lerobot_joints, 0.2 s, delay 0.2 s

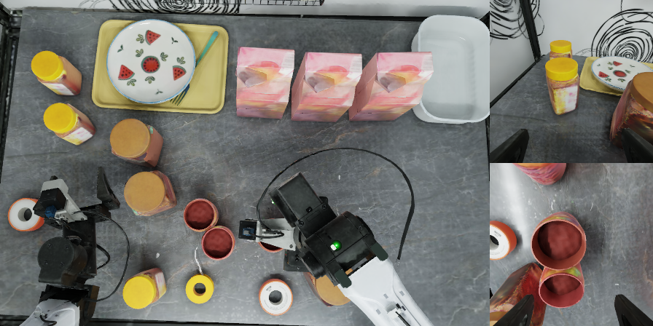R joints 36 98 84 -72 -2 -51, 265 -104 141, 4 6 -100, 100 -5 4, 80. L joints -4 88 12 62 -15 -5, 356 323 109, 95 21 -23, 22 -98 3, 90. Camera 277 3 865, 15 -1 -99, 2 -100 1
{"right_j1.pos": 35.7, "right_j2.pos": 97.9, "right_j3.pos": 84.2, "right_j4.pos": -71.8, "right_j5.pos": -1.5, "right_j6.pos": -51.3, "right_grip.pos": 89, "left_j1.pos": -3.8, "left_j2.pos": 88.0, "left_j3.pos": 11.5, "left_j4.pos": 62.5, "left_j5.pos": -14.6, "left_j6.pos": -4.8, "left_grip.pos": 100}

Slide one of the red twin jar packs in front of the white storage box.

{"right_j1.pos": 36.4, "right_j2.pos": 99.6, "right_j3.pos": 82.7, "right_j4.pos": -70.7, "right_j5.pos": -3.2, "right_j6.pos": -50.5, "right_grip.pos": 91, "left_j1.pos": -3.8, "left_j2.pos": 88.0, "left_j3.pos": 11.5, "left_j4.pos": 62.5, "left_j5.pos": -14.6, "left_j6.pos": -4.8, "left_grip.pos": 100}
